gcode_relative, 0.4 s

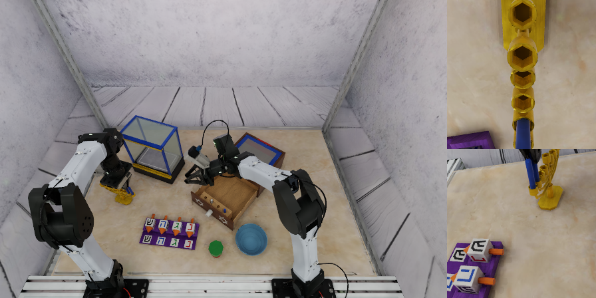R 328 84 170, -15 92 -37, 98 8 -20, 28. L 317 324 131, 0 0 -100, 95 -31 0, 9. Camera -141 -46 879, 65 0 -76, 0 -100 0

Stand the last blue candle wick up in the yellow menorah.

T1 G91 G1 X-15.2 Y-96.2 Z4.9 A-14.8 B-10.8 C14.5 S28.4
T2 G91 G1 X-0.2 Y0.1 Z10.0 A0.0 B0.1 C0.3 S23.5
